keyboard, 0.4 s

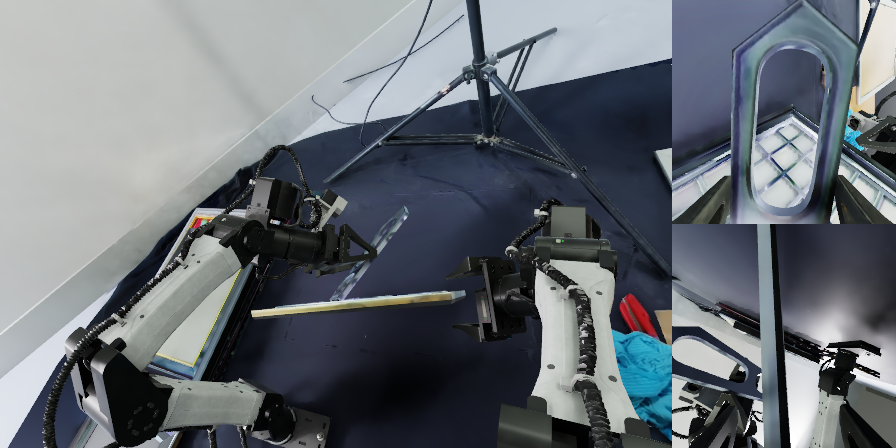R -40 587 254, -79 54 29, -8 37 -93, 71. L -191 564 355, 68 73 4, 71 -66 -25, 73. Camera 746, -32 74 59, 92 39 0

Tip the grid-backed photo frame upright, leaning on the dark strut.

R> a10 f7 w3 x1 L> d1 r2 w1 x40
